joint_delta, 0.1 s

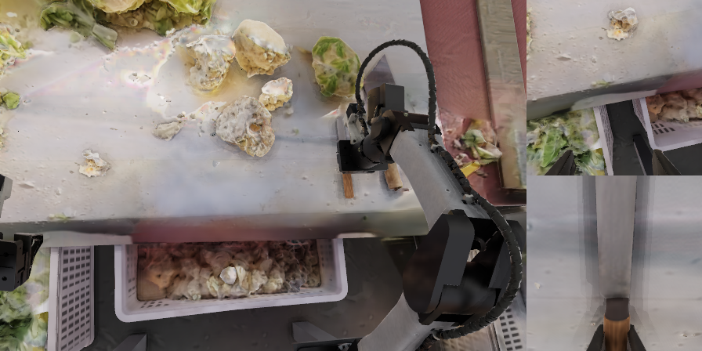R joints -7 123 88 -53 -1 -7, 403 -273 22, 4 2 -100, 1 -100 -2, 17. L joints 27 71 65 -66 15 35, 251 313 193, 39 -8 -92, -17 -99 1, 57. Camera 201 39 771, 23 -16 -96, -5 -99 15

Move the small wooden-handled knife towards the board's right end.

R504493476525503511493 L500500500500500500501
